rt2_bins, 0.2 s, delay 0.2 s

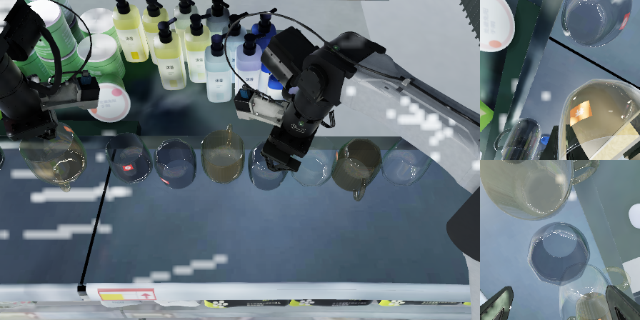R 352 -95 127, 7 19 -98, 91 -42 -2, 92. L 356 321 168, 7 0 -100, -90 -43 -6, 9. Camera -6 -1 709, 49 -2 -87, -1 -100 2

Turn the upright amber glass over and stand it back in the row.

0 128 128 128 128 128 128 1 131 128 114 128 128 128 255
